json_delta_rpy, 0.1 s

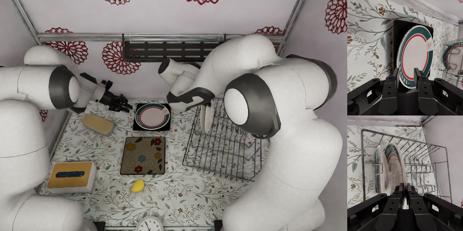R 538 -224 190, 12 -62 -78, -28 -77 57, 5. L 604 191 87, 0 -75 -66, 0 -66 75, 26. Camera -130 -54 903, 64 0 -77, -1 -100 0

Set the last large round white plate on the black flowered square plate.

{"right": {"position": {"x": 1.7, "y": 2.9, "z": 12.4}, "rotation": {"roll": -1.3, "pitch": 0.3, "yaw": -0.2}, "grip": 0.00}}
